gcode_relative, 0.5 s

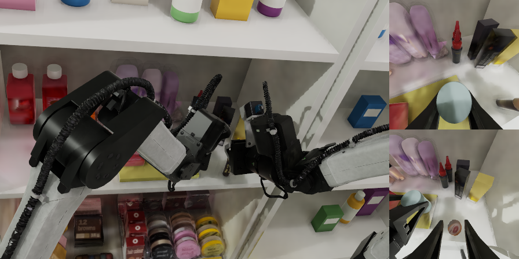R 336 -158 89, 83 7 -55, 9 -100 1, 37. L 383 -60 59, 79 -29 -54, -35 -94 0, 41. Camera -250 209 703, 69 -30 -66, -22 -95 21

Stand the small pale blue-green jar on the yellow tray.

T1 G91 G1 X0.3 Y0.1 Z-0.8 A0.0 B0.0 C0.0 S31.8
T2 G91 G1 X0.4 Y-0.2 Z0.8 A0.0 B0.0 C0.0 S0.0
